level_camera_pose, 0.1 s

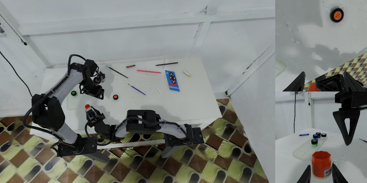R -299 862 349, -59 1 81, 81 -2 59, 34. L -255 830 421, 16 98 -8, 89 -18 -41, 63. Camera 959, -2 88 48, 100 2 0
R425715337441501581581498559034 L436708355516598492589482459063

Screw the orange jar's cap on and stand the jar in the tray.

R425715337441501581581498559000 L443714359509599494599490493064
